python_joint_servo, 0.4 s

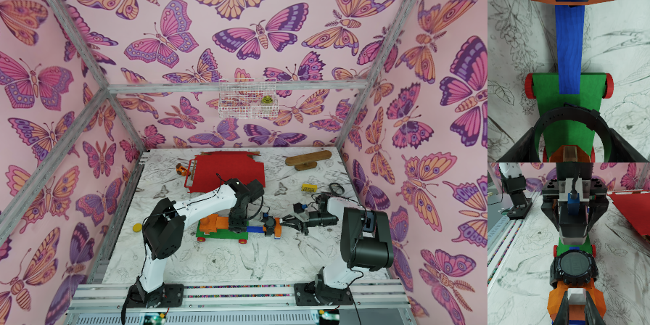R joints -9 94 45 -57 -71 -107, 230 -175 124, 5 95 -31, 100 -6 -1, 15. L joints -52 118 96 -69 0 43, 240 -1 89, -2 2 -100, -100 7 2, 69. Camera -107 -27 906, 63 0 -77, -1 -100 -1
right.servo_j([-0.158, 1.634, 0.778, -0.990, -1.243, -1.868])
right.gripper.move(0.015)
left.servo_j([-0.911, 2.055, 1.668, -1.211, -0.001, 0.745])
left.gripper.move(0.069)

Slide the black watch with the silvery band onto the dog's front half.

right.gripper.move(0.014)
left.servo_j([-0.895, 2.005, 1.604, -1.182, -0.008, 0.761])
left.gripper.move(0.029)
